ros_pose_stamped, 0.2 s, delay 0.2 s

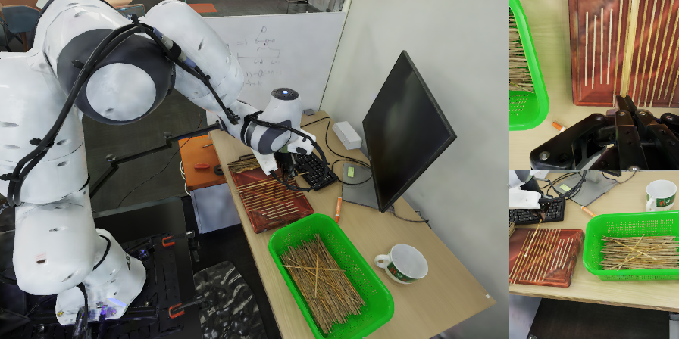R 569 169 215, 15 -1 -99, -5 100 -1, 3. Camera 249 -327 875, 25 62 -74, 95 -31 6
pose: {position: {x: 0.5693, y: 0.1692, z: 0.2146}, orientation: {x: -0.028, y: 0.997, z: -0.005, w: 0.077}}
gripper: {position: 0.0027}

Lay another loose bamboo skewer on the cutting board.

pose: {position: {x: 0.5796, y: 0.2264, z: 0.1856}, orientation: {x: -0.028, y: 0.996, z: 0.002, w: 0.086}}
gripper: {position: 0.0000}
